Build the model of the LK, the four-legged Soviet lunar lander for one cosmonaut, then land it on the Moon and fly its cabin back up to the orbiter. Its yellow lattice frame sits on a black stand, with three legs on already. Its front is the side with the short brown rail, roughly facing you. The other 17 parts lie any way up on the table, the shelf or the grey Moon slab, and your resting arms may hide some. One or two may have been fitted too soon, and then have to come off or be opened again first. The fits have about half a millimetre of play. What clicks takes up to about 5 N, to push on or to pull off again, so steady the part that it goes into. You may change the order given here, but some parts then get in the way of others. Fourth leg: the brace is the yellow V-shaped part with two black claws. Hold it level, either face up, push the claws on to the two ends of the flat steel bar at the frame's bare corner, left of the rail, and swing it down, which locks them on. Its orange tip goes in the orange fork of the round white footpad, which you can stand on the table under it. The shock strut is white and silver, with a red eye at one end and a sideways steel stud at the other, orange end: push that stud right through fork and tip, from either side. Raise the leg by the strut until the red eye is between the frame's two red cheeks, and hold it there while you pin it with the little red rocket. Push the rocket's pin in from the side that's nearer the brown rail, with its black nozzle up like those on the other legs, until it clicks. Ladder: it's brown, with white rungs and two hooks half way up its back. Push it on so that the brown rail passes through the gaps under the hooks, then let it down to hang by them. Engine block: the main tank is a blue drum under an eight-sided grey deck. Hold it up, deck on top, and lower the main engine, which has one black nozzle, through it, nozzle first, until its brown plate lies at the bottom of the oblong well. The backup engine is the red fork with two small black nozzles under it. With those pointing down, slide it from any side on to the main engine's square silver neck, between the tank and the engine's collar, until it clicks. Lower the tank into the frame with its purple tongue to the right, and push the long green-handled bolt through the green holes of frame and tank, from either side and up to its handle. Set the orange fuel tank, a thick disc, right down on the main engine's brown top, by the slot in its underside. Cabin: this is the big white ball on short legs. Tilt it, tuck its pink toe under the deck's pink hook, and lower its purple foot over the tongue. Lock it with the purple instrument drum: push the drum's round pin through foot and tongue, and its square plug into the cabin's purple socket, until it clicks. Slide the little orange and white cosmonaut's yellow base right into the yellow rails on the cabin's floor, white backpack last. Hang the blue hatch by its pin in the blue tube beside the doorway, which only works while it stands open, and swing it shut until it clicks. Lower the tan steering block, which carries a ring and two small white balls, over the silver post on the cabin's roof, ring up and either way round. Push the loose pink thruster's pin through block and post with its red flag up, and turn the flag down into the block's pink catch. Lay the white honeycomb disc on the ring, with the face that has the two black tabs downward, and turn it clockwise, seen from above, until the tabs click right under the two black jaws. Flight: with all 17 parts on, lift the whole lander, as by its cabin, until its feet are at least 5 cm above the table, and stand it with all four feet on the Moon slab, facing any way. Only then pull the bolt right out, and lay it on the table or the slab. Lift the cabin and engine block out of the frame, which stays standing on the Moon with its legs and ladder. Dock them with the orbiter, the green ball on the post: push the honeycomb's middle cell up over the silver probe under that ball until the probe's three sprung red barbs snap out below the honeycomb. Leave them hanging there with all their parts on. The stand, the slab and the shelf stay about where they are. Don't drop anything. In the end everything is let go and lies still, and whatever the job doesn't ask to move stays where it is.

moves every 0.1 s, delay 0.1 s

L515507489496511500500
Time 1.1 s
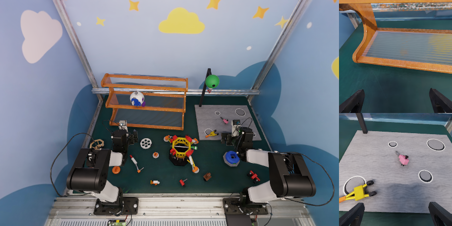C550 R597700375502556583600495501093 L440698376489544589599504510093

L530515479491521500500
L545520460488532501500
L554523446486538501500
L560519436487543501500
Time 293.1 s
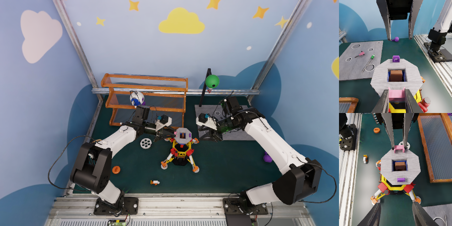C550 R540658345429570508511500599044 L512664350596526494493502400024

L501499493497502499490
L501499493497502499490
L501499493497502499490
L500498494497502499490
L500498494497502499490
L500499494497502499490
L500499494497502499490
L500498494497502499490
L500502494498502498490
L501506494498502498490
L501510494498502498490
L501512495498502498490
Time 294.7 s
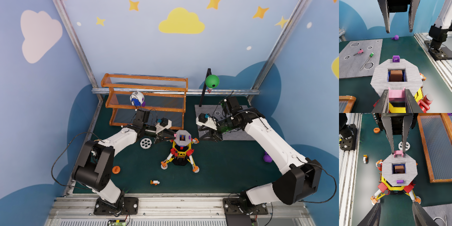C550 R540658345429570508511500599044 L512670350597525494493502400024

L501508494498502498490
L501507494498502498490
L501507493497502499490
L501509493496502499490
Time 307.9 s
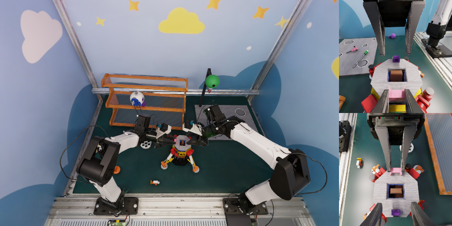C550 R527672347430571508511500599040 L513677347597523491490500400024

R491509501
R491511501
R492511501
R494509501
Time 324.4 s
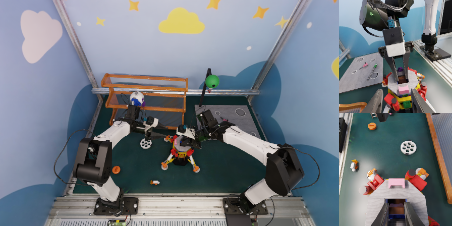C550 R520680346429570507510500599021 L501661350599511487485517403041

L499507499495498504500
L499508499495498504500
L499508499495498504500
L499508498494498504500
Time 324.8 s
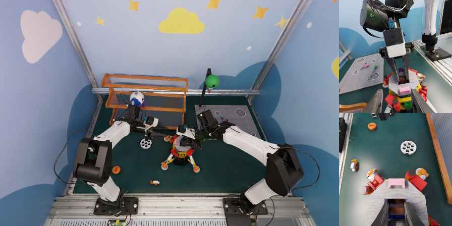C550 R520680346429570507510500599021 L501661351599511487486519403041

L499509498494498504500
L499509497494498504500
L499509497493498504500
L498510496493498504500
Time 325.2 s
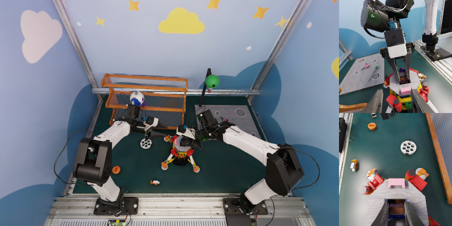C550 R520680346429570507510500599021 L501661351599510488486519403041

L498510496493498504500
L498510496493499504500
R499503501501499501490 L498510496493498505500
R498505501 L498510496493498505500
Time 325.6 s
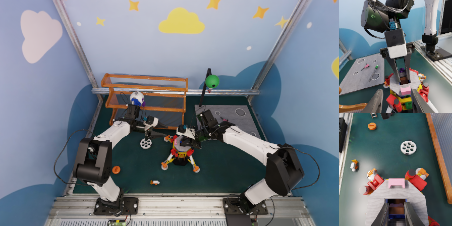C550 R520680346429570507510500599021 L501661351599510487486519403041

R498508501 L499509497494498505500
R498511501 L499509497494498505500
R498514500501498500490 L498509497494498505500
R498517499 L498509497494498505500
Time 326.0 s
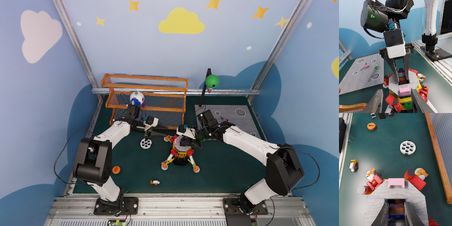C550 R520680347429570508511500599021 L501661351599510487486518403041

R498516499 L499509497494498505500
R498515499 L499509498494498504500
R498513499 L499509498494498504500
R498512499 L499509498494498504500
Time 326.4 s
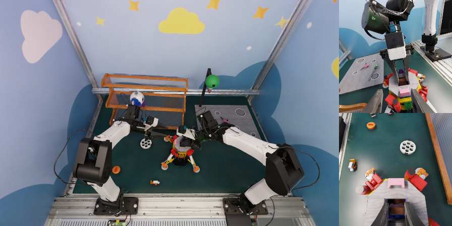C550 R520681347429570508510499599021 L501661351599510487486519403041

R498512499 L498509497494498505500
R498511499 L498510497494498505500
R498510499 L498510497494498505500
R498510499 L499509497494498505500
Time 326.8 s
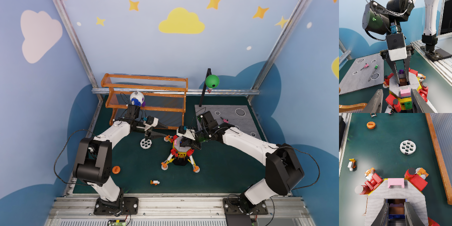C550 R520682347429570508510499599021 L501661351599510487486518403041

R498508499 L499509497494498504500
R498506499 L499509498494498504500
R498506499 L499509497494498505500
R498506499 L498510497493498505500
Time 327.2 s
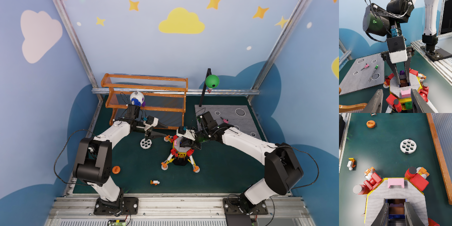C550 R520683347429570508510499600021 L501661351599510487486519403041

R498506499 L498510496493498505500
R498506499 L498510497494498505500
R499505499 L499509497494498504500
R499503499 L499509497494498504500
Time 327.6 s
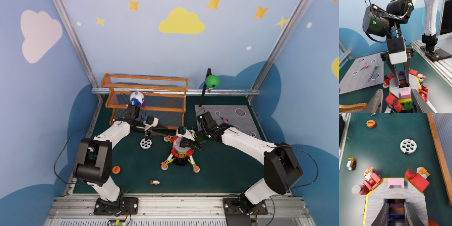C550 R520683347429570508509499600021 L501661351599510487486518403041

R500502499 L499509497494498504500
R500502499 L498510496494498505500
R500503499 L498510496494498505500
R500503499 L498510496493498505500
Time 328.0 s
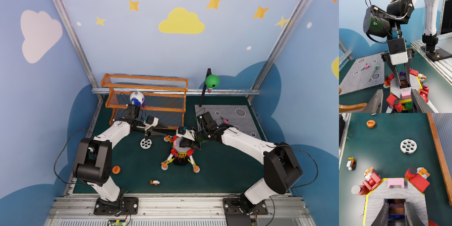C550 R520683347429570507509499600021 L501661351599510487486519403041

R500502498 L498510496494498505500
R500502498 L498510497494498505500
R500502499 L498510497494498505500
R500502499 L499509497494498505500
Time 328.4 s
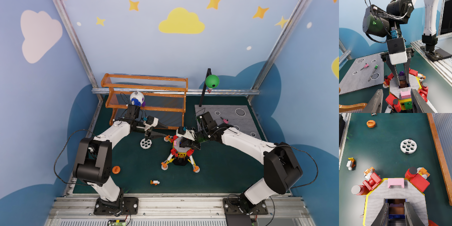C550 R520683347429570507509499600021 L501661351599510487486518403041

R500502499 L499509497494498504500
R500502499 L499509498494498504500
R500503498499500499519 L499509497494498505500
R500502499499500499519 L498510497494498505500
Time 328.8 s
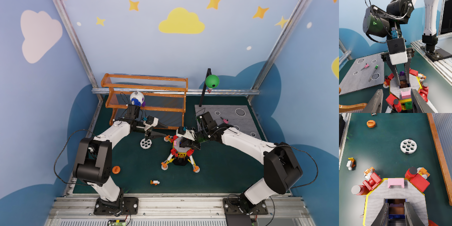C550 R520683347429570507509499600024 L501661351599510487486519403041

R500502499499500499515 L498510496494498505500
R500502498 L498510497494498505500
R500502498 L499509497494498505500
R501502498 L499509497494498505500
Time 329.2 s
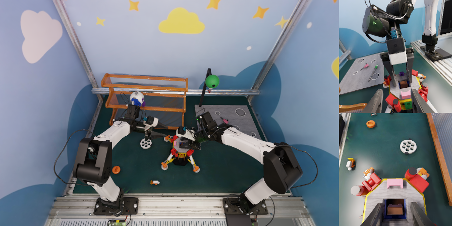C550 R520683347429570508509498600039 L501661351599510487486518403041

R502504496497499498500 L499509497494498505500
R502505494497499498500 L498509497494498505500
R507502490496497497500 L498509497494498504500
R511500487495496497500 L499509498495498504500
R522494491496497497500 L499508499496498504500
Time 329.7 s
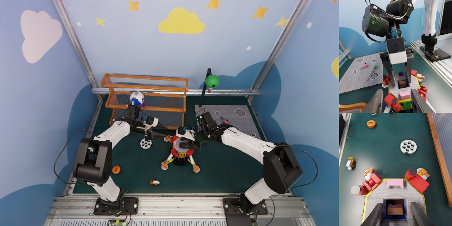C550 R520683347428569507507498600039 L501661351599510487486517403041

R531488496497499497500 L499508498496498504500
R539488500499499496500 L499509498495498504500
R541490502500498496500 L499509498495498504500
R548497505500498496500 L499509498495498504500
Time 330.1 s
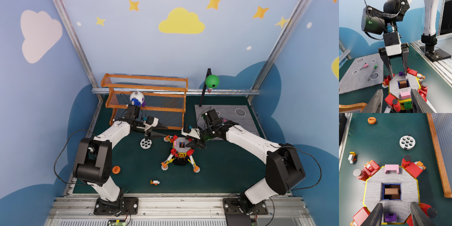C550 R530682349430571506508499600039 L501661351599510487486517403041

R552499510501498496500 L499509498495498504500
R563503522502501496500 L499509498495498504500
R567507526501502497500 L499509498495498504500
R571515528500503498500 L499509498496498504500
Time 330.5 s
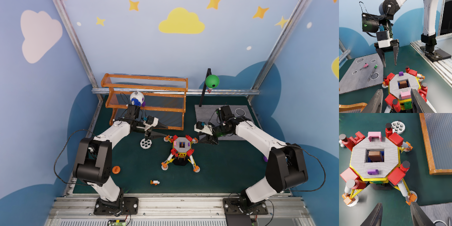C550 R550684358433574513513495599039 L501661351599510487486517403041

R571518527499503499500 L499509497496498504500
R569520525498502500500 L499509497495498504500
R567521524498502501500 L498509497495498504500
R567524525498504502507 L498509498495498504500
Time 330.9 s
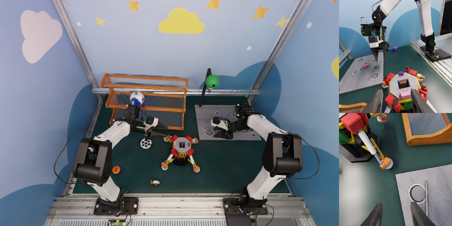C550 R576692371437575520522493597039 L501661351599510487486517403041

R566526525497505503507 L499508498496498504500
R559526528498506504506 L499508497496498504500
R551527529499507504500 L499508497496498504500
R523523515497503504500 L499509497495498504500
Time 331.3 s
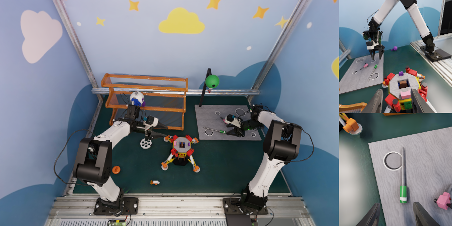C550 R599703382439575526531493595048 L501661351599510487486517403042

R499519504496500505500 L499508497495498504500
R489508497496499504500 L498508498495498504500
R488501496496499504500 L498508498496498504500
R490500494496499504500 L499508497496499504500
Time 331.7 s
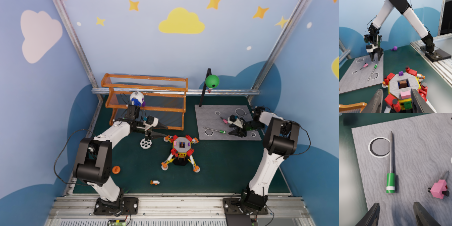C550 R601708385439575527532492594048 L501661351599510487486517402042

R491500492495500504500 L499508498496499504500
R492500492495500504500 L499508498496498504500
R491500492495500505500 L499507499496498504500
R491500491494500505500 L499507500496498504500
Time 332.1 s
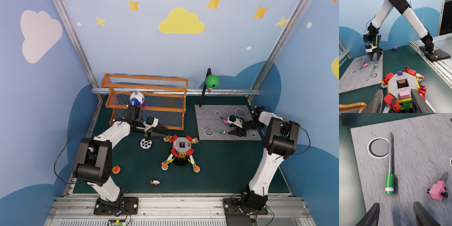C550 R601708385439575527532491594048 L501661350599510487486517402042

R491500491494500505500 L499507499496498504500
R492500491494500504500 L499507499496498504500
R492500491494500504500 L499507499496498504500
R492500491494500504500 L499507499496498504500
R491500491494500504500 L499507499496498504500
R491501491494500504500 L499507499496498504500
R492500492494500504500 L499506499497499503500
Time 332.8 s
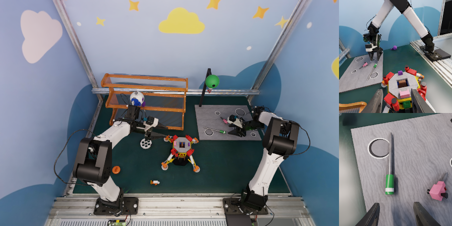C550 R601708385439574527532492595048 L501662350599512488486515402042

R493501492494500504500 L499504499498499502500
R493500492495500504500 L499502499
R493500492495500504500
R494500493495500504500
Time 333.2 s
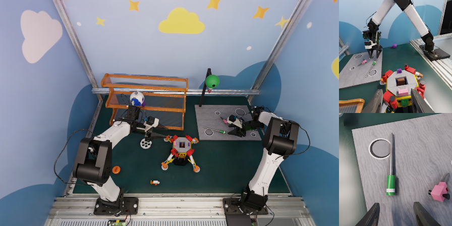C550 R601708385438574527532492595048 L501663350598513488487513402042

R494500493495500503500
R494500493495500503500
R494500493495500503500
R494500493495500503500
R494500493495500503500
R495500494496500503500
R496500496497500502500
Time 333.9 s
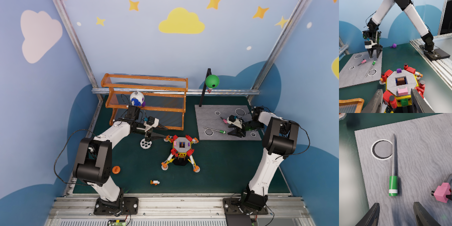C550 R599708383437574524531496595048 L501663350598513488487512402042

R498499498
hold
hold
hold
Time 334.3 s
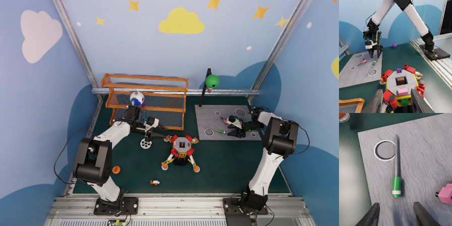C550 R599708383436574523531498595048 L501663350598513488487513402042

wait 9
R497503503502501497500
R493506506504502494500
R491509506504502494500
R493508505503502494500
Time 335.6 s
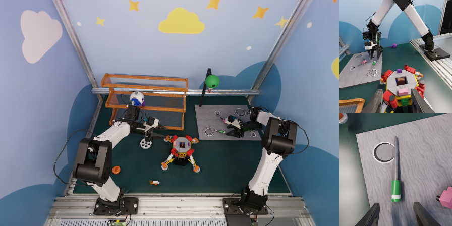C550 R596711383437574523532498595048 L501663350598513488487513402042

R499503508505502494500
R502501507504502495500
R501503504503501495500
R500504502502501496500
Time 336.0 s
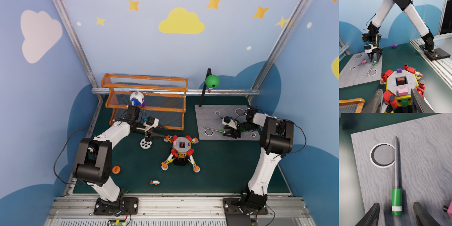C550 R594712385438574525532496595048 L501663350598513488487513402042

R499506500502500496500
R500505499501500496500
R502504499501500496500
R504503500501501496500
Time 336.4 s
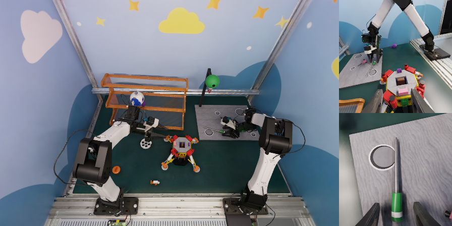C550 R592713385438575524532495595048 L501663350598513488487513402042

R505503499501501496500
R505503499501501496500
R504503499501501497500
R504502498501501497500
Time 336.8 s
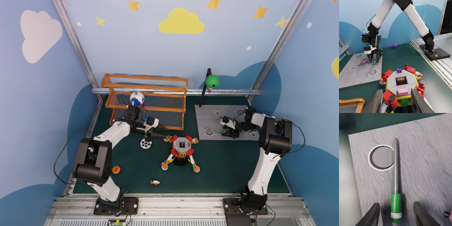C550 R592713385438575525532495595048 L501663350598513488487513402042

R504502498501501497500
R504502498501500497500
R504502499501500496500
R504502499501500496500
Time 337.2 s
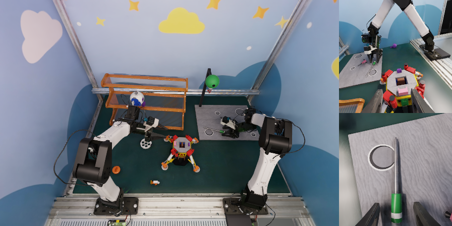C550 R592713385438575525532495595048 L501663350598513488487513402042

R504502499501500497500
R504501499501500497500
R504502499501500497500
R504502499501500496500
R504502499501500497500
R504502499501500497500
R504502499501500497500
R504502499501500497500
R504501499501500497500
R504501499501500497500
R504501499501500497500
R503501499
R503500499
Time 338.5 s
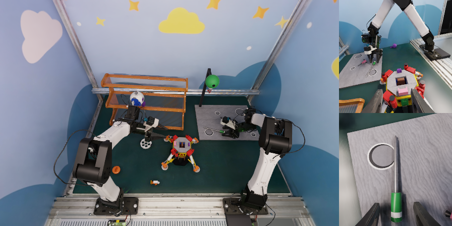C550 R593713385439575525532495594048 L501663350598513488487513402042

R503500499
R502500499
R502500499
R502500499
R502499499
R502499499
R502499500
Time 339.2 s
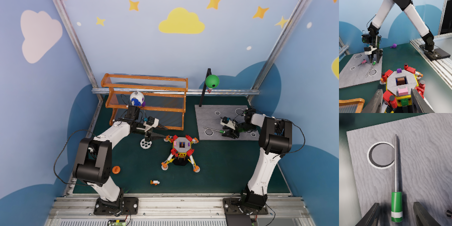C550 R593714385440576524532495594048 L501663350598513488487513402042

R502498500
R502497500
R502498500
R502497500
R502497500
R502497500
R502497500
R502497500
R502497500
R501497501
R501497501
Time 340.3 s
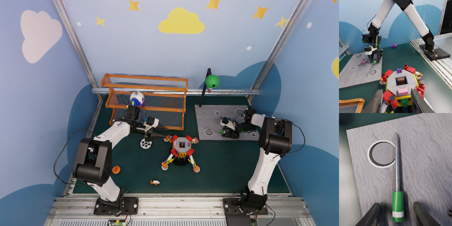C550 R593714385440576524532495594048 L501663350598513488487513402042

R500497501
R500497501
R500497501
R500497501
R500497501
R500497501
R500498501
hold
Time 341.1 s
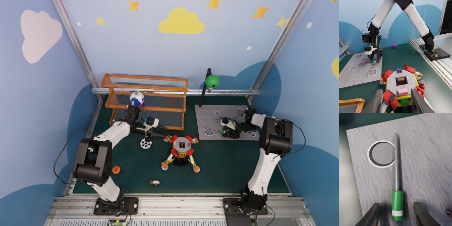C550 R593714385441576525532494594048 L501663350598513488487513402042

hold
hold
R500500500500500500460
R500500500500500500460
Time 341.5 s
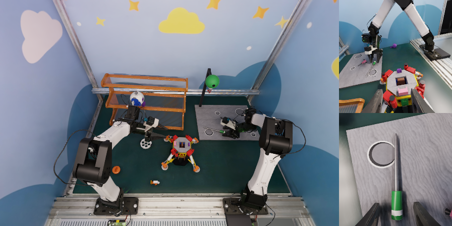C550 R593714385441576525532494594030 L501663350598513488487513402042

R500500500500500500476
R500500500500500500491
R500500500500500500491
R500500500500500500491
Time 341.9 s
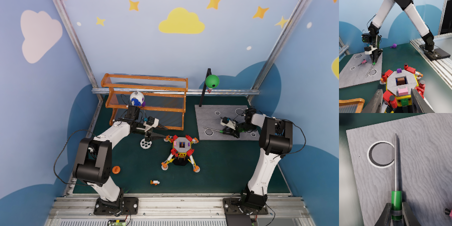C550 R593714385441576525532494594015 L501663350598513488487513402042

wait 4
R499496496498500501490
R498491492496499502490
R495480486497497502490
R492470483499495502490
R486463470501492503490
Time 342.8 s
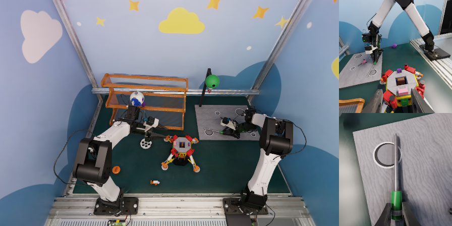C550 R592710382440577523530496595015 L501663350598513488487513402042

R481463454500490505490
R475470436496488507490
R471474428494487509490
R469476429494488510490
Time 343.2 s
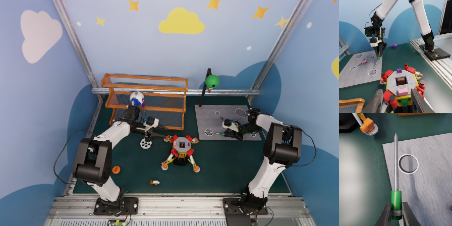C550 R588700367437576517521495598015 L501663350598513488487513402042

R469476432495490510490
R467479445496492509490
R466481455497494508490
R467487470497495507490
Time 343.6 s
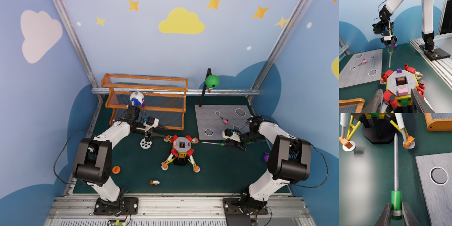C550 R579693349433573511511496599015 L501663350598513488487513402042

R469492479497495506490
R478496489496498506490
R487498495495500505490
R493498499496502505490
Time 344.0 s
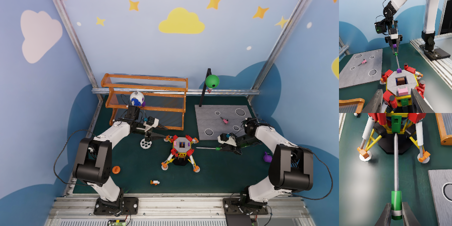C550 R573692343432573506505496600015 L501663350598513488487513402042

R495498500497502504490
R495498500497502504490
R495498500497502504490
R495498499497501504490
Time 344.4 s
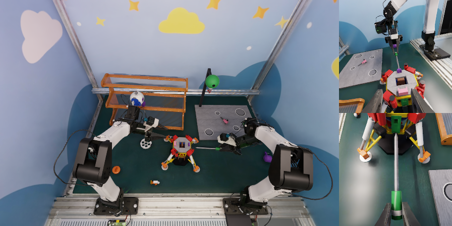C550 R573692344432573507506497600015 L501663350598513488487513402042

R495498499497501504490
R495498499497501504490
R495498499497501504490
R495498499497501504490
R495498499497501504490
R495498499497501504490
R496499499497501503490
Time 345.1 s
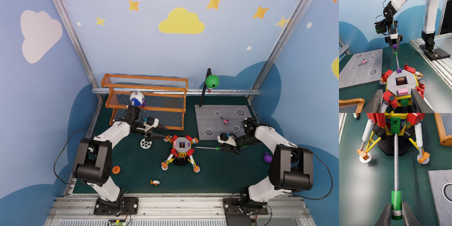C550 R572691344430571507507497600015 L501663350598513488487513402042

R498500499497501502490
hold
hold
hold
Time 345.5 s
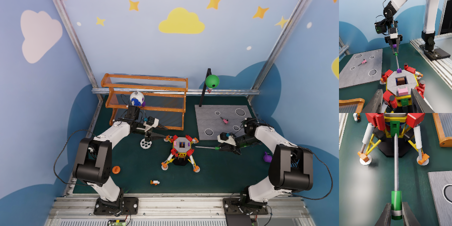C550 R572691344430571507507498600015 L501663350598513488487513402042

hold
hold
hold
hold
hold
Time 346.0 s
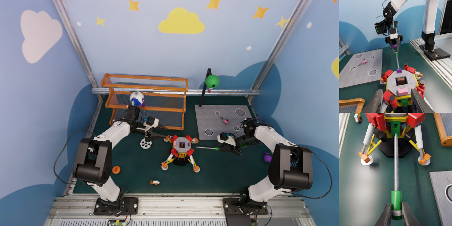C550 R571691343429570506508500600015 L501663350598513488487513402042

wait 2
R497499502
R494499502500501499490
R491498502500501498490
R491498503501501497490
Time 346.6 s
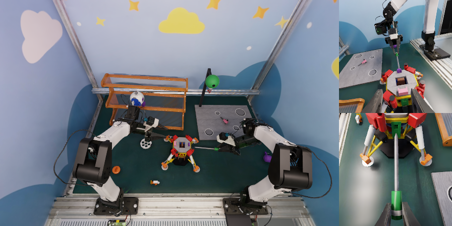C550 R570691343429570504508502600015 L501663350598513488487513402042

R495497504503501497490
R496497504504500497490
R496496504504500496490
R496497503504499496490
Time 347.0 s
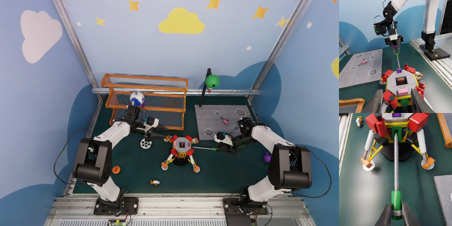C550 R567691343429570502508504600015 L501663350598513488487513402042

R499497504505500496490
R502497505505500496490
R503497505506500497490
R503498504506500497490
